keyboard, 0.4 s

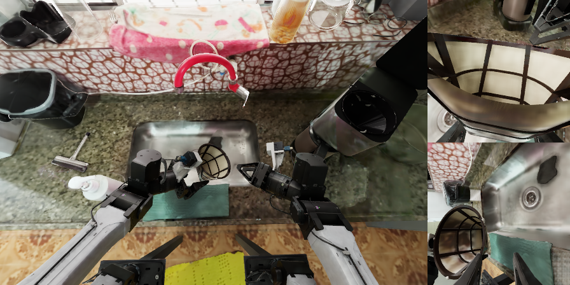R 97 518 130, -73 49 48, 52 85 -7, 38. L -39 551 126, 79 52 33, 46 -13 -88, 73. Camera 679, 1 92 39, 100 -1 0

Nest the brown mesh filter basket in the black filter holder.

R> w1 L> x40
